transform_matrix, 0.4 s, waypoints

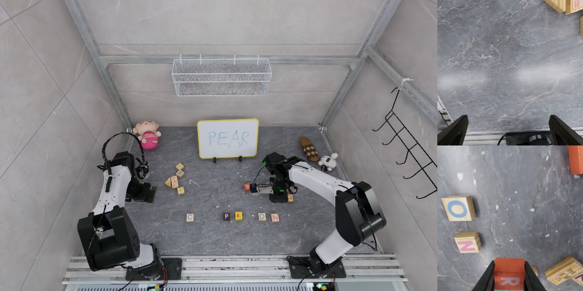R 251 -178 61, -2 0 -100, 100 -10 -2, 29. L 228 374 107, -1 0 -100, -9 -100 0, 93. Camera -124 72 884, 63 -1 -77, -1 -100 1
right matrix: 0.098 0.995 -0.016 0.251 0.995 -0.098 -0.001 -0.178 -0.002 -0.015 -1.000 0.061; gripper: 0.029
left matrix: 0.996 -0.087 -0.007 0.228 -0.087 -0.996 0.000 0.374 -0.007 0.001 -1.000 0.107; gripper: 0.093

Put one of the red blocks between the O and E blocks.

right matrix: 0.037 0.999 -0.008 0.209 0.999 -0.037 -0.003 -0.102 -0.004 -0.008 -1.000 0.062; gripper: 0.000
left matrix: 0.996 -0.087 -0.006 0.228 -0.087 -0.996 -0.001 0.374 -0.006 0.002 -1.000 0.107
